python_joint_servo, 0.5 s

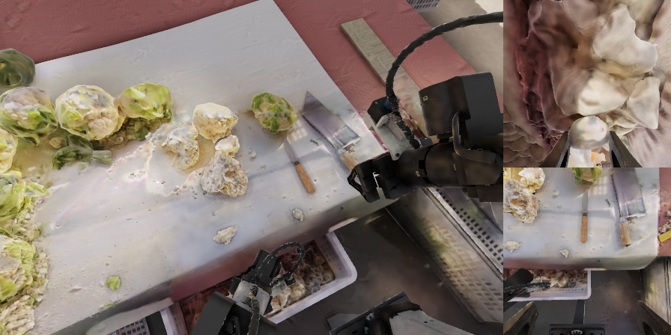R joints -12 78 97 -85 -5 -11, 270 -272 295, 43 0 -90, -1 -100 -1, 93. L joints -50 123 48 -12 3 40, 183 -3 -124, 0 -6 -100, -100 0 0, 39. Camera 160 26 746, 41 -19 -89, -41 -91 1
right.servo_j([-0.210, 1.353, 1.700, -1.488, -0.094, -0.183])
right.gripper.move(0.093)
left.servo_j([-0.881, 2.150, 0.840, -0.215, 0.045, 0.691])
left.gripper.move(0.039)

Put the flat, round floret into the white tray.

left.servo_j([-0.870, 2.181, 0.836, -0.194, 0.035, 0.703])
left.gripper.move(0.052)
